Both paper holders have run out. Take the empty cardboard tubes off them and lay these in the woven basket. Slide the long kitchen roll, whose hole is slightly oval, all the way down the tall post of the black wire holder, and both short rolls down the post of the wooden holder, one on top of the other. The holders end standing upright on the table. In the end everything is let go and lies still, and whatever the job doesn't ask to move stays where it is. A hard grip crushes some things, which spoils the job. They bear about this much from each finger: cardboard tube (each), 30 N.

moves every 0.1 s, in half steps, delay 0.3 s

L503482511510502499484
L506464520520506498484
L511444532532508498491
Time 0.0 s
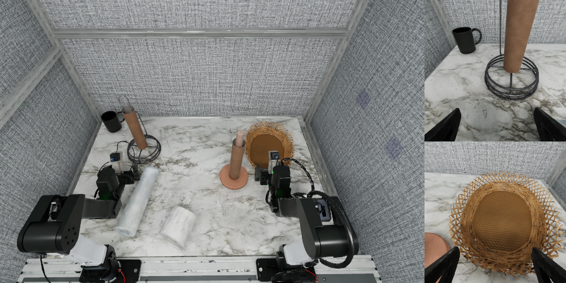C552 R561702376503540592600495499091 L405701376491534594600502508092

L514428539540510499500
L520416540545510499500
L526408537549510500500
L527424528540508499500
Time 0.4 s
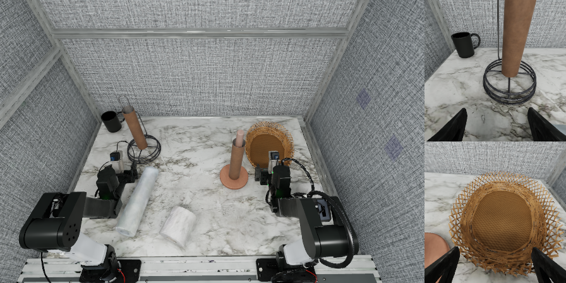C552 R561702376503540592600495499091 L406698379494527596600501506076

L528444520531508500500
L525460513522506499500
L523470512517506499500
L523476512514504499500
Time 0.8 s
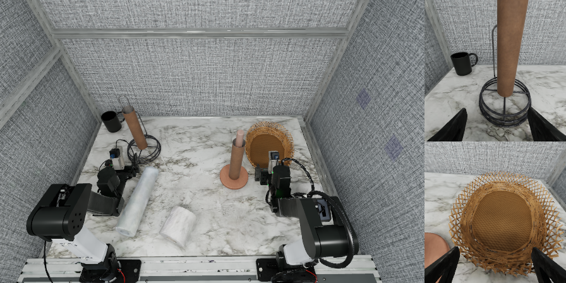C552 R561702376503540592600495499091 L408690383497511599600500503076

L520480510513504498500
L514482508510502499500
L505482508510500499500
L501484506507500500500
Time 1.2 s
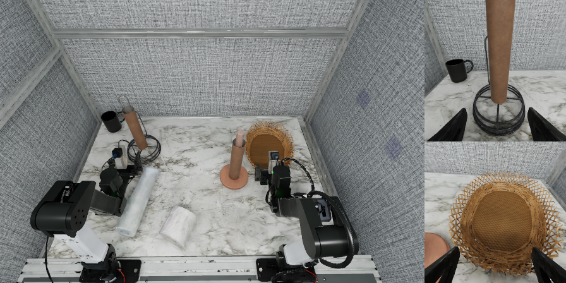C552 R561702376503540592600495499091 L412689384501507600600500499076

L501486506507500500500
L501488506
L501490506
L501494503
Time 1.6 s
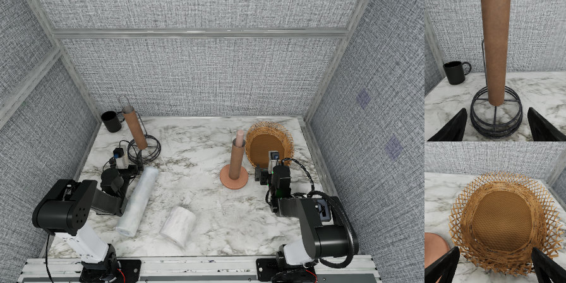C552 R561702376503540592600495499091 L413688384501505600600500499076

hold
hold
hold
hold
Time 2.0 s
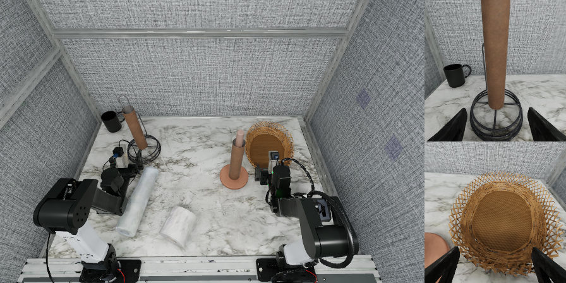C552 R561702376503540592600495499091 L413686385501502600600500499076

hold
L500504523497500501500
L501504548
L500504573
L499510582493500500500
L498516560490500501500
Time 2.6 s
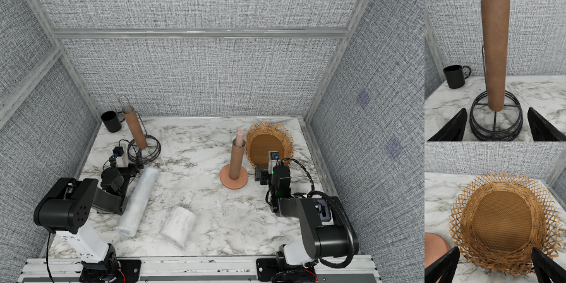C552 R561702376503540592600495499091 L413685388501500600600500499076

L497520555490500501500
L498524548488500500500
L497524547490500501500
L498522541490500501500
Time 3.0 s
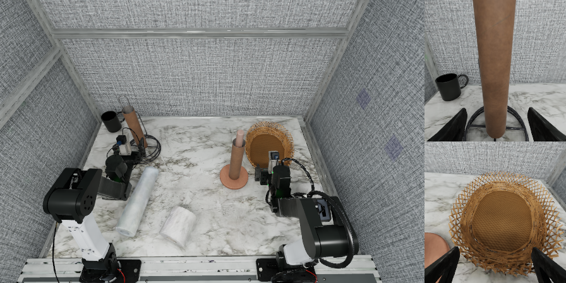C552 R561702376503540592600495499091 L413683399501499600600500499076

L496522533491500499500
L497522528491500499500
L495522520491500499500
L497520517491500499500
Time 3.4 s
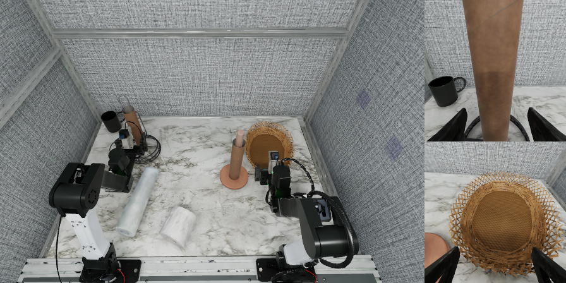C552 R561702376503540592600495499091 L414684406501499600600500499076

L497518517493500500500
L496516518493500500500
L496516518493500500500
L496516518493500500500
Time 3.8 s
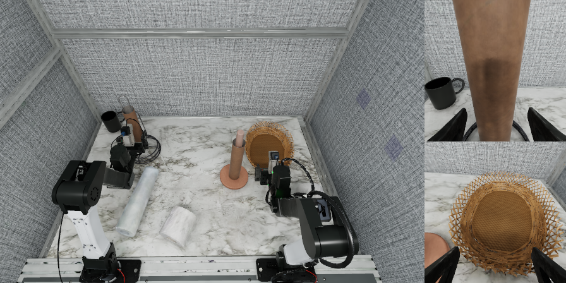C552 R561702376503540592600495499091 L414684410501500600600500499076

L496516514493500500500
L495520509493500500500
L496520502493500500500
L496518502493500500500
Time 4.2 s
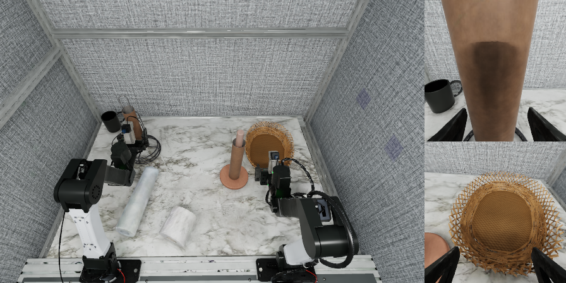C552 R561702376503540592600495499091 L414684413501499600600500499076

L496516502493500500500
L496516502493500500500
L497514501
L499510502
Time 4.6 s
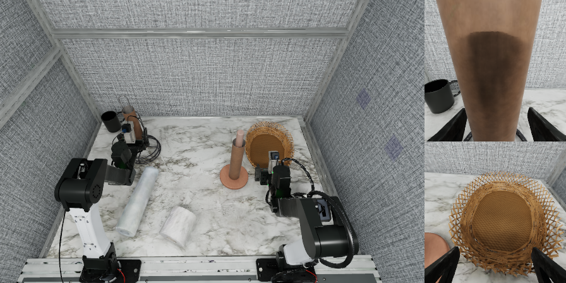C552 R561702376503540592600495499091 L414684413501500600600500499076

L497506501
hold
hold
hold
